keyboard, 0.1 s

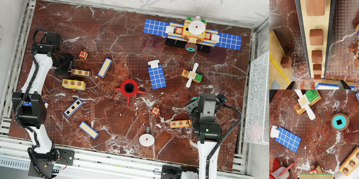R 239 1151 138, 0 89 46, 54 38 -75, 31. L -287 1299 323, 34 94 -6, 15 0 99, 46. Camera 1361, 0 98 17, 100 0 0

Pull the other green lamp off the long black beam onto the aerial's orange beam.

R> x31
